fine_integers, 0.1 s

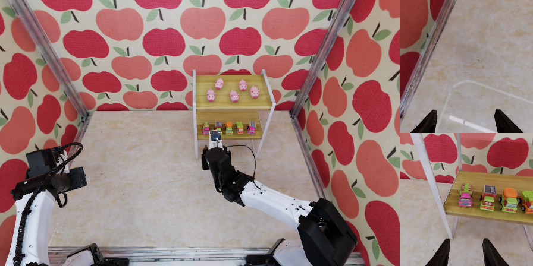R 369 -95 210, 93 12 -35, 13 -99 1, 41. L 260 406 177, 53 17 -83, 33 -95 1, 69. Camera -110 -40 890, 63 -1 -78, -2 -100 0
36893,-9487,20951,-25203,-1707,-17464,4062,25971,40579,17696,-28875,-4902,-8764,6929

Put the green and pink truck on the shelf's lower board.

36723,-9471,20802,-25273,-1709,-17422,4080,25972,40578,17696,-28890,-4903,-8758,6930
